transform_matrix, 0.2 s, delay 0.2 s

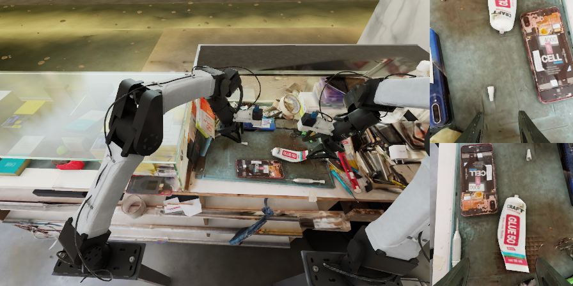R 328 -271 81, 4 57 -82, 100 -9 -1, 73. L 388 -54 64, -11 -48 -87, -98 21 1, 41. Camera -72 1 573, 64 5 -77, 5 -100 -2
right matrix: 0.076 0.996 0.041 0.328 0.817 -0.086 0.570 -0.271 0.572 -0.010 -0.820 0.081; gripper: 0.073
left matrix: -0.175 -0.978 -0.113 0.388 -0.851 0.208 -0.482 -0.054 0.495 0.012 -0.869 0.064; gripper: 0.041

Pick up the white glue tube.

right matrix: 0.089 0.995 0.046 0.343 0.815 -0.099 0.571 -0.252 0.573 -0.013 -0.820 0.054; gripper: 0.072
left matrix: -0.147 -0.984 -0.101 0.396 -0.862 0.177 -0.474 -0.070 0.485 0.017 -0.875 0.042; gripper: 0.040
